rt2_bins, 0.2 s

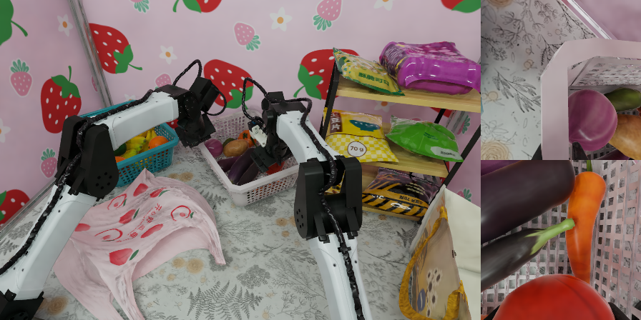R 554 -83 67, 40 12 -91, 68 -71 21, 72. L 579 149 95, 54 15 -83, 61 -75 26, 18. Camera -106 -143 615, 75 18 -63, 23 -97 0

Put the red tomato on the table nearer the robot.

0 119 125 150 131 121 128 92 128 128 128 128 128 128 219
